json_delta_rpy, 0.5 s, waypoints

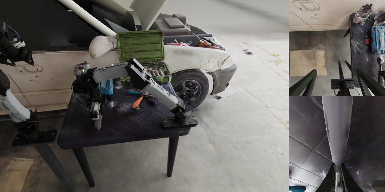R 113 64 46, -3 -2 -100, 6 100 -2, 15. L 273 431 309, 43 -1 -90, -2 -100 0, 92. Camera -593 -101 730, 76 -11 -64, -14 -99 0

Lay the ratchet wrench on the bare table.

{"right": {"position": {"x": 1.6, "y": 0.1, "z": -12.9}, "rotation": {"roll": 0.2, "pitch": -1.3, "yaw": 3.2}, "grip": 0.00}, "left": {"position": {"x": 0.1, "y": 0.0, "z": 0.1}}}
